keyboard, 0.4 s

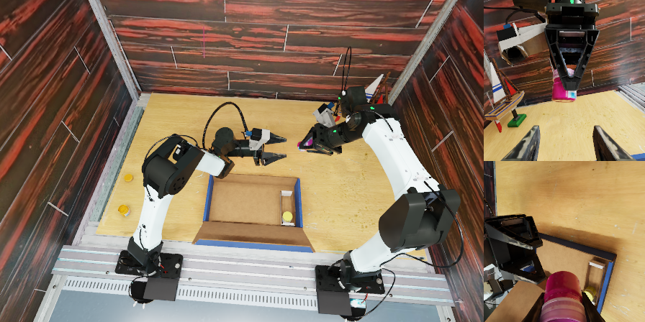R 203 645 475, -57 79 22, 82 57 8, 31. L 137 671 490, 98 -16 -10, -7 20 -98, 51. Camera 883, 1 84 55, 100 -1 0

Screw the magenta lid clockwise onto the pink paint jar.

R> x12
